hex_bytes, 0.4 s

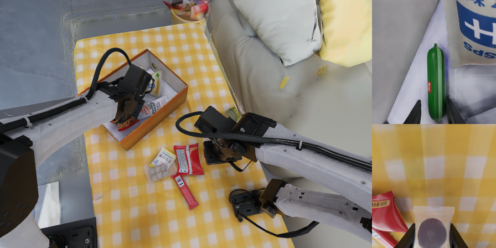R 146 564 101, -1 100 1, 99 1 15, 41. L -161 589 296, -24 85 47, 89 39 -25, 30. Camera 612, 9 93 35, 100 -9 0

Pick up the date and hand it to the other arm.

8028047FE800800800957800800800800800800AB5
